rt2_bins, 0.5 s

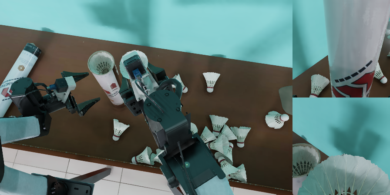R 341 26 427, 79 51 -35, 58 -80 15, 58. L 338 185 235, 58 -80 -14, -81 -58 -1, 92. Camera 160 -26 887, 26 4 -97, 16 -99 0

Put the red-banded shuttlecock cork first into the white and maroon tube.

0 135 161 152 152 117 134 107 129 123 122 125 125 121 0
